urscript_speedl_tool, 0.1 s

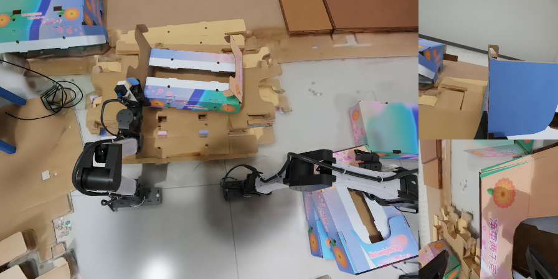R 540 787 221, 13 69 71, 17 69 -70, 89. L -256 779 534, 1 -16 99, 97 -25 -5, 3. Camera 1017, 3 93 36, 100 -3 0

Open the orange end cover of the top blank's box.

speedl(in_tool([0.000, -0.006, 0.000, 0.02, 0.01, -0.02]), a=5) # right
rq_move(7) # right
speedl(in_tool([0.000, 0.000, 0.000, 0.00, 0.00, 0.00]), a=5) # left
rq_move(255) # left
